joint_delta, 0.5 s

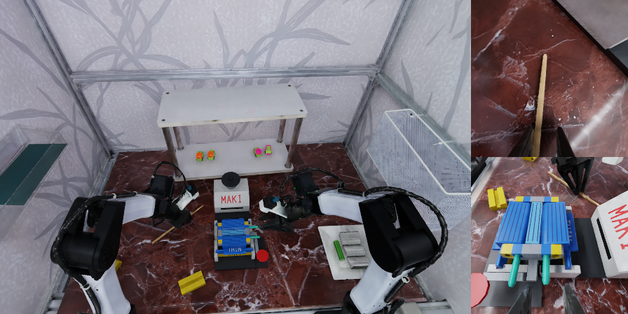R joints 14 98 51 -20 -54 -65, 285 -91 92, 0 84 -54, 100 0 0, 27. L joints -10 106 55 -15 17 27, 366 178 19, 31 -38 -87, -69 -72 7, 22. Camera -116 22 828, 70 -4 -72, -6 -100 0

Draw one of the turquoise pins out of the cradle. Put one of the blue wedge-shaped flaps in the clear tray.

R501500497501500505499 L343550758193345072501
